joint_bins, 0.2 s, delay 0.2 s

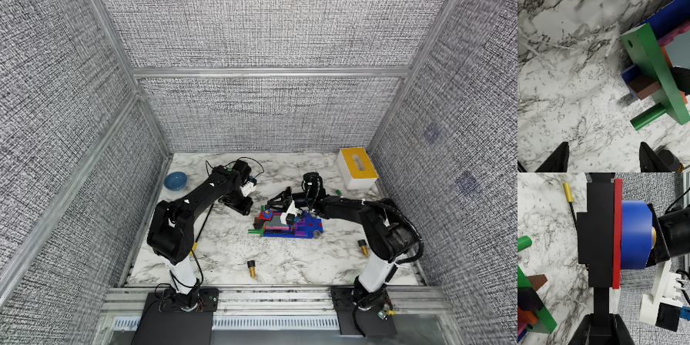R joints 26 102 52 20 -62 -98, 309 8 159, 0 97 -24, 31 23 92, 18. L joints -27 102 83 -64 7 6, 306 126 121, 5 -16 -99, -56 -82 10, 54. Camera -138 52 897, 64 0 -77, 0 -100 -1

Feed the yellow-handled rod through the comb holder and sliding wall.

129 115 153 97 122 179 0 127 118 122 121 121 106 150
